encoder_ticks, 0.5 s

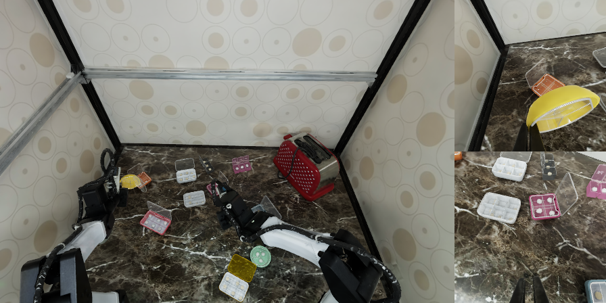R joints 46 96 59 -8 15 12, 329 0 120, 64 35 -69, 48 -88 1, 10. L joints 16 81 37 16 7 17, 398 404 152, 88 13 -46, 4 -98 -20, 3. Camera -89 -8 900, 67 0 -74, 2 -100 1
2573,3142,2722,1959,2215,2190,10,2236,2964,2473,2226,2132,2240,3

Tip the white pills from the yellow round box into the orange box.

2645,3054,2633,1950,2271,2249,10,2250,2878,2598,1710,2199,2277,0
